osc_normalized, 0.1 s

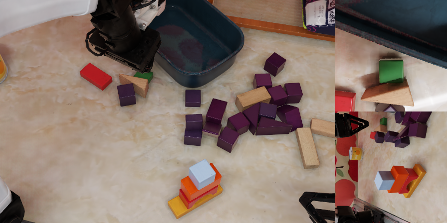R 110 -128 164, 51 73 -46, -4 -51 -86, 44. L 350 186 88, 28 -7 -96, -28 -96 -1, 49. Camera -128 10 699, 53 13 -84, 24 -97 0

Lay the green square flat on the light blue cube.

[0.000, 0.000, 0.000, 0.000, 0.000, 0.000, 0.05, 0.000, 0.000, 0.000, 0.000, 0.000, 0.000, -0.07]
